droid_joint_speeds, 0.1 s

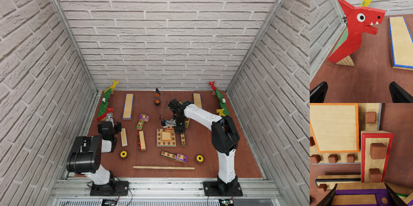R joints 33 118 93 -63 2 -57, 338 -92 69, 3 0 -100, 100 -1 3, 63. L joints 4 92 21 45 -13 7, 376 367 76, 86 28 -43, 21 -96 -20, 93. Camera -118 65 903, 63 0 -78, 0 -100 0

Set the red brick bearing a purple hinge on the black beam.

[0.01, 0.02, -0.02, 0.04, 0.00, 0.01, 0.76, 0.00, 0.00, 0.00, 0.00, 0.00, 0.00, 0.01]
